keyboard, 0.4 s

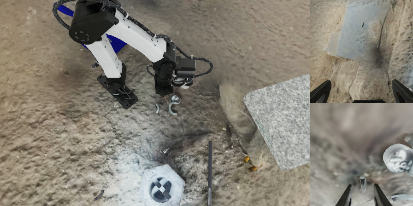R 35 758 376, -2 100 -1, 8 -1 -100, 32. L 219 464 -416, -34 89 -30, -68 -1 74, 94. Camera 772, 0 92 39, 100 0 0

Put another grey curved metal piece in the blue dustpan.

R> r1 s1 x5
